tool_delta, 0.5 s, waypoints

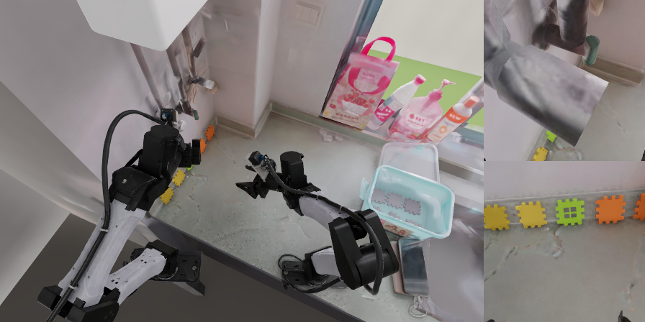R 6 808 412, -84 39 38, 45 10 89, 69. L -174 625 424, 3 55 84, 100 0 -4, 92. Camera 928, 0 86 50, 100 0 0

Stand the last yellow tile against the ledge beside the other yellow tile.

R531502491498508490501 L500500500500500500500
